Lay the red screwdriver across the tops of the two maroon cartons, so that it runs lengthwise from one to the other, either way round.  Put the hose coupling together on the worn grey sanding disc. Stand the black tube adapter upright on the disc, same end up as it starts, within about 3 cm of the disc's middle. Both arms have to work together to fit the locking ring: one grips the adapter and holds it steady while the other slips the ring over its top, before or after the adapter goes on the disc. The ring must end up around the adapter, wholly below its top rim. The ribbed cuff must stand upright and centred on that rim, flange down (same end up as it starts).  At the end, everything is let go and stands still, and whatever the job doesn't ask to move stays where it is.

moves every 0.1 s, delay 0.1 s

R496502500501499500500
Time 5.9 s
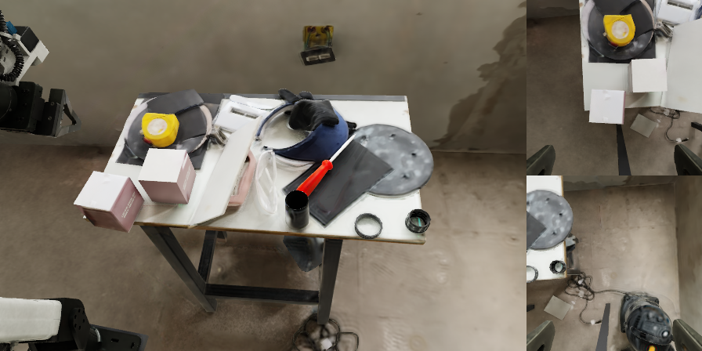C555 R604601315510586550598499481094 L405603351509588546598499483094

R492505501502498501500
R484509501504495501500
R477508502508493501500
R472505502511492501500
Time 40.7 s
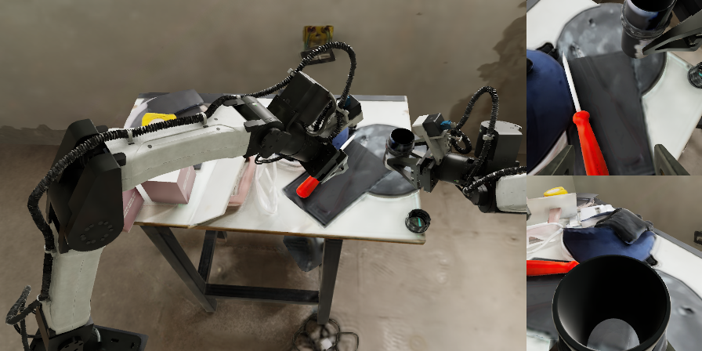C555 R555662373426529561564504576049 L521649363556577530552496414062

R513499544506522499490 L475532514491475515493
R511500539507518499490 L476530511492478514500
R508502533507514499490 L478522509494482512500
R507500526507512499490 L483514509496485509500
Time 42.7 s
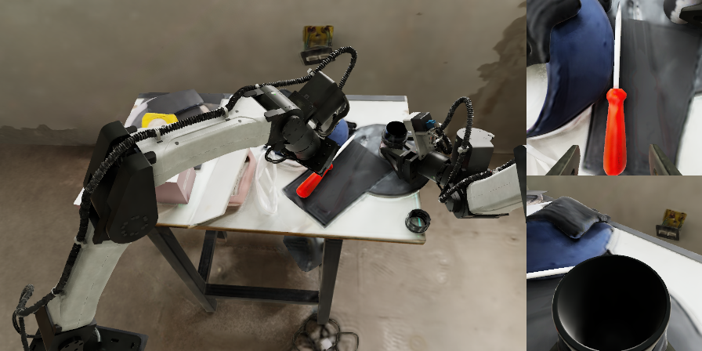C555 R558672387442527577580500560049 L514658369529589535577499436055

R503501502
R502501500
hold
hold
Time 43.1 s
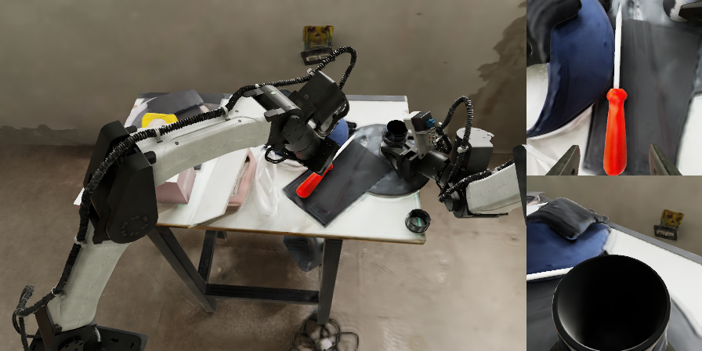C555 R558672387443527578581500559049 L514658369530589535577499436055

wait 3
R501501499500500500531 L501506498
R500500499500500500531 L500511498500502500500
R499500499500500500520 L500524497500502500495
R498497499 L499536496500503500495
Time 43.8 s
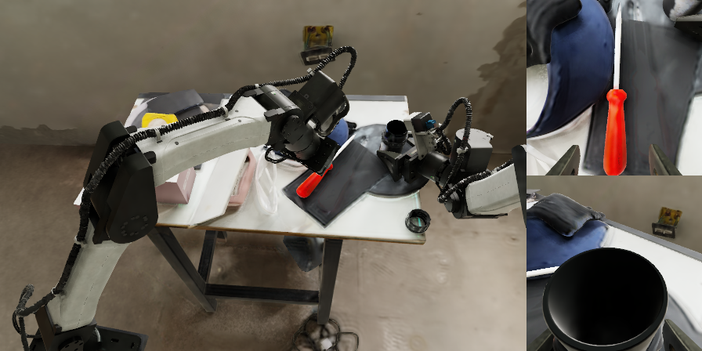C555 R559673387444528578582500558078 L514659369529589535577499436054

R502492494 L501540497500503499494
R506488490 L504536499501503498500
R510480482 L508527502502503496500
R513469480 L507523501502503497500
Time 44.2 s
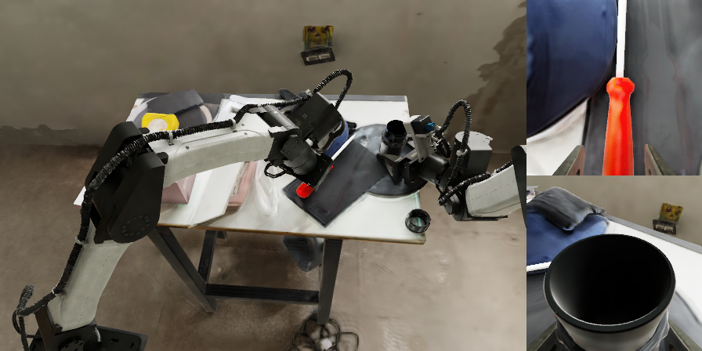C555 R559674386445529578582502557078 L512670367527590533577500436048

R512466482503498500500 L506516501502503497500
R509462485505497500500 L505511500502503498500
R504464486505496500500 L504508499501503498500
R502468485504495500500 L503507498501503499500
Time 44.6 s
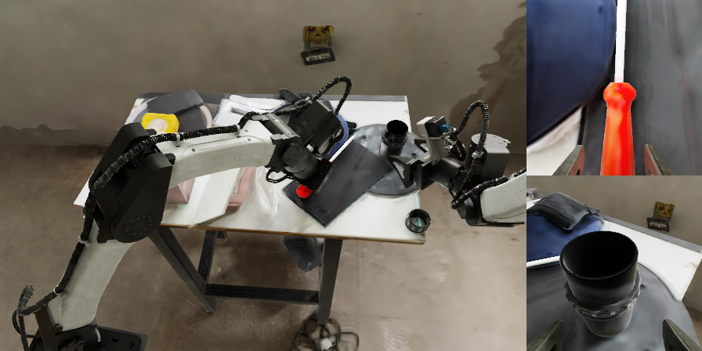C555 R564670381447530579584503555078 L513673368529589534577500436048

R503471486504495499500 L502508497500503499500
R502472488504495499500 L501508497
R500475490504495499500 L501507497
R499476490504495500500 L502503499
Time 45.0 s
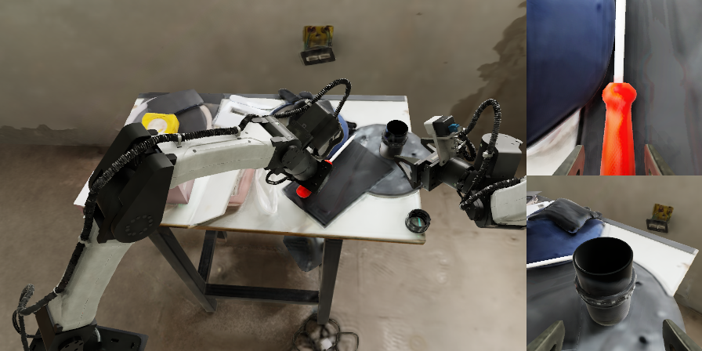C555 R566667378447530579583502555078 L513675368529589535577500436048

R499476490504496500500 L503500499
R501475489504496500500 L502500499
R501473490504496500500
R500474492504496500500 L500501498500500500492
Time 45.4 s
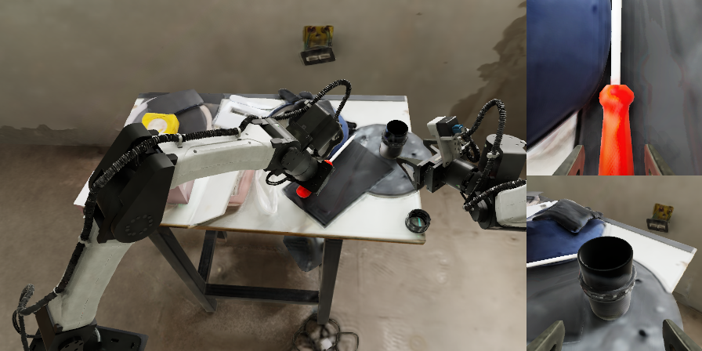C555 R567666377446530579583503555078 L514675368531589535576500435048

R498477493504496500500 L499501499500500501492
R496480493504495499500 L499500499500500501484
R496482493503495499500 L499499501500500500484
R496481494504496500500 L500499500500500500484
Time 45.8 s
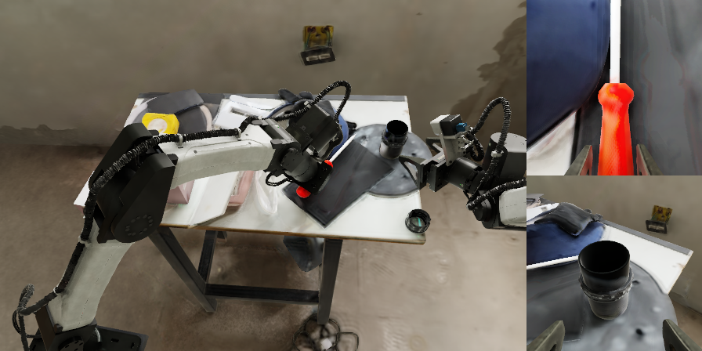C555 R567665376446530579583502555078 L513675368531589534576499434031

R497480494504496500500 L500499500500500500484
R497481496504497500500 L500499500500500500484
R499487498503498500500 L500499500500500500492
R499496498 L500499500500500500492
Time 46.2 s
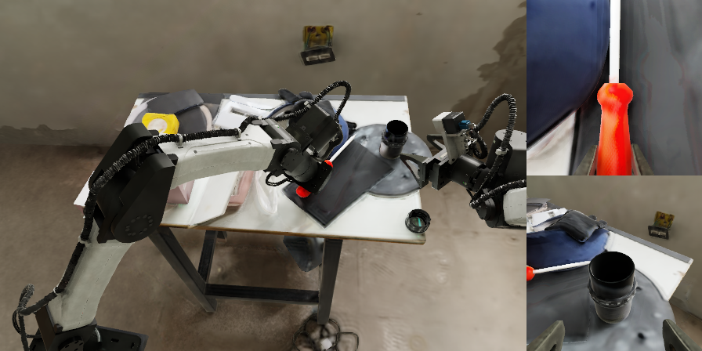C555 R567660375444527578582501558078 L513675368531589534575499434025

R500503499 L500499500500500500492
R500504499
R500503500
R500503500
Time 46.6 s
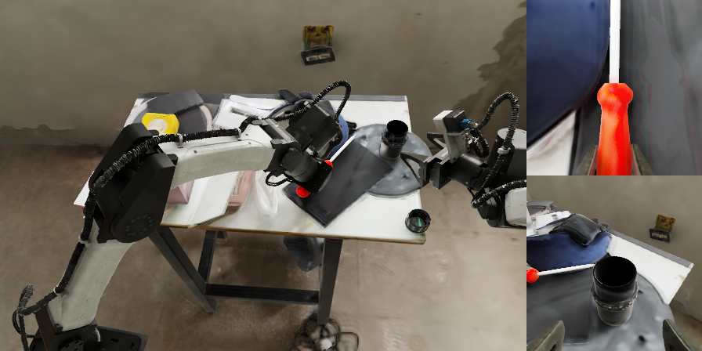C555 R566659375443527578581500559078 L513675368531589534575499434025

R500502500
R500502501
R500502501
R500502501
R501502501
R501502501
R500502501
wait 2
R500502496499501499500 L500490500
R500502490498502499500 L500482500
R499503481496504498500 L500467500
R499499475496506497500 L501453501
R501491483499506497500 L502455502
R501487481500507496500 L501449501
